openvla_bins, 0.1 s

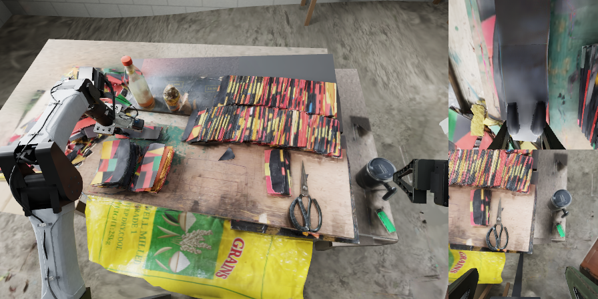R 360 53 414, 1 3 100, 100 6 -1, 92. L -359 -72 806, 7 30 95, -16 94 -29, 32. Camera 700, 0 -50 -87

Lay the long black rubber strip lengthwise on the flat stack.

128 128 128 128 128 128 255 128 129 128 128 128 128 83
